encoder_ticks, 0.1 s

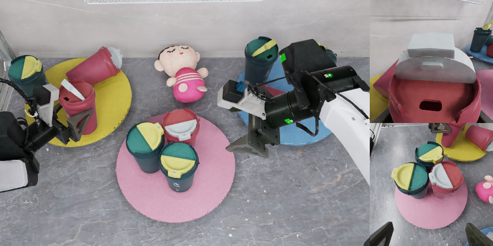R joints 15 104 97 -62 -44 -62, 359 -83 233, 6 74 -67, 100 -9 -1, 93. L joints 13 114 49 54 50 7, 478 282 139, 78 -61 -12, -61 -79 3, 78. Camera -4 -6 866, 51 3 -86, 1 -100 -2
2223,3236,3154,1338,1544,1346,93,2192,3348,2604,2665,2619,2131,78

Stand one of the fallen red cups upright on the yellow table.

2223,3236,3154,1338,1544,1346,93,2199,3363,2594,2792,2665,2091,54
